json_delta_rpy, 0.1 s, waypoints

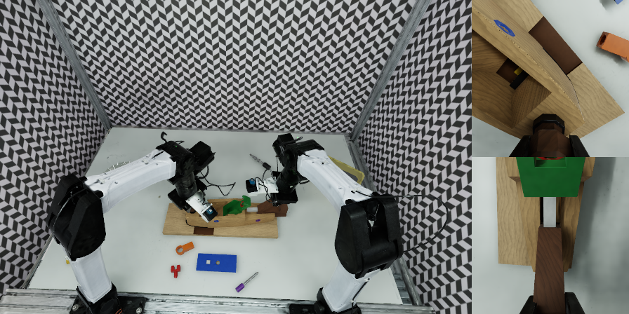R 303 -168 121, 0 20 -98, 100 9 1, 22. L 281 99 108, 0 -1 -100, -75 67 -1, 30. Camera -110 -51 817, 65 2 -76, 4 -100 1

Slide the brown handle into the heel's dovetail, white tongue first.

{"right": {"position": {"x": 1.6, "y": 27.8, "z": 9.9}, "rotation": {"roll": 3.1, "pitch": -0.9, "yaw": -0.8}, "grip": 0.00}, "left": {"position": {"x": -0.5, "y": 2.7, "z": 0.0}, "rotation": {"roll": 1.7, "pitch": 0.2, "yaw": 0.5}, "grip": 0.00}}
